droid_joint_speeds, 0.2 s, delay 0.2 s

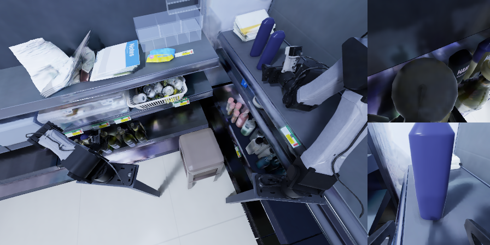R joints -10 119 43 66 -20 -4, 498 -335 608, 97 17 -16, 17 -99 -1, 91. L joints 66 192 87 55 58 49, 280 588 205, 91 -5 -42, -8 -100 -5, 36. Camera -84 -1 1078, 49 8 -87, 8 -100 -5

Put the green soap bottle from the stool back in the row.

[0.00, 0.00, 0.00, 0.00, 0.00, 0.00, 0.00, -0.02, 0.08, 0.15, -0.03, -0.01, -0.04, 1.00]
